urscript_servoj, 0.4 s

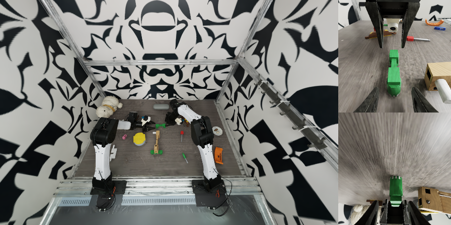R joints 22 133 112 -57 -27 112, 431 -43 57, -1 50 -86, -100 -5 -2, 43. L joints -11 132 73 15 72 45, 421 64 34, 3 -97 -24, -100 -3 0, 46. Camera -54 -57 801, 63 -1 -78, -1 -100 1
servoj([0.3857, 2.3230, 1.9512, -0.9869, -0.4791, 1.9624]) # right
rq_move(137) # right
servoj([-0.1846, 2.3103, 1.2751, 0.2554, 1.2573, 0.7839]) # left
rq_move(128) # left

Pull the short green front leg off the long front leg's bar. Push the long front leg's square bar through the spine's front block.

servoj([0.4120, 2.3537, 1.9063, -0.9085, -0.4774, 1.9933]) # right
rq_move(135) # right
servoj([-0.2368, 2.3350, 1.2863, 0.3446, 1.1936, 0.7046]) # left
rq_move(126) # left
